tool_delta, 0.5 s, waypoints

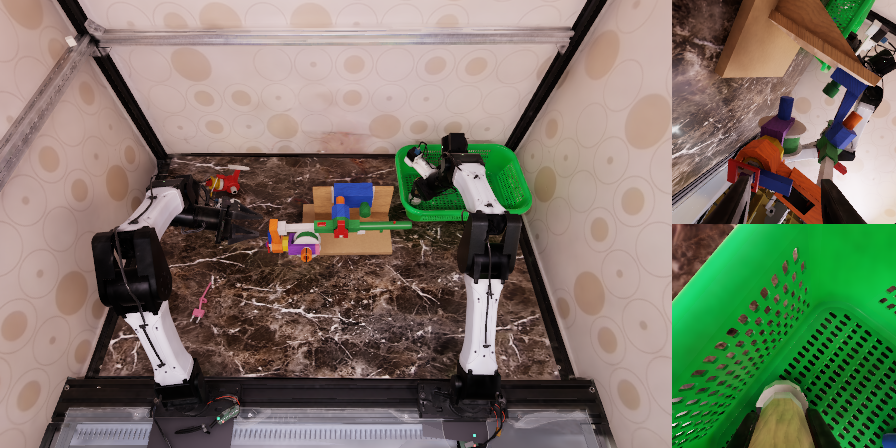R 250 857 659, -33 87 36, 78 3 63, 29. L -203 755 470, 93 36 6, 28 -81 51, 45. Camera 912, 0 85 53, 100 0 0

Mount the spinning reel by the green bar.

R488487458515506507471 L502489496528523512505
